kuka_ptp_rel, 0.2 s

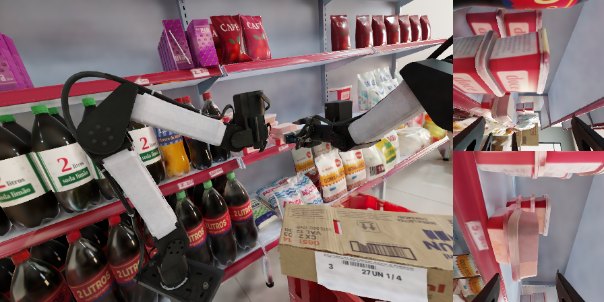R joints 31 126 88 36 -19 -90, 523 75 636, 64 77 -2, 2 1 100, 56. L joints -37 79 48 29 -59 -91, 384 193 709, 92 38 -2, 2 -1 100, 91. Camera -210 -28 813, 83 48 -28, 45 -88 -19

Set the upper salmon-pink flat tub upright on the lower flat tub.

R: PTP_REL {A1 -0.02, A2 0.06, A3 -0.03, A4 0.11, A5 0.00, A6 0.00}
R: GRIP(55.8)
L: GRIP(91.8)
